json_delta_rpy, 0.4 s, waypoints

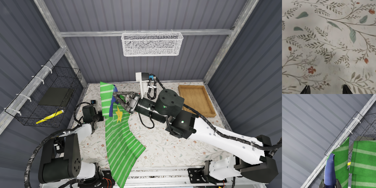R 212 145 472, 39 91 15, 61 -14 -78, 11. L 382 364 64, 75 10 -65, 12 -99 -1, 40. Camera -54 60 794, 64 -1 -77, -2 -100 -1

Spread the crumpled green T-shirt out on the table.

{"right": {"position": {"x": 49.1, "y": -59.8, "z": -3.6}, "rotation": {"roll": 1.2, "pitch": 6.8, "yaw": -6.1}, "grip": 0.00}, "left": {"position": {"x": -0.1, "y": -0.1, "z": 0.0}, "rotation": {"roll": 0.0, "pitch": -0.1, "yaw": 0.0}}}
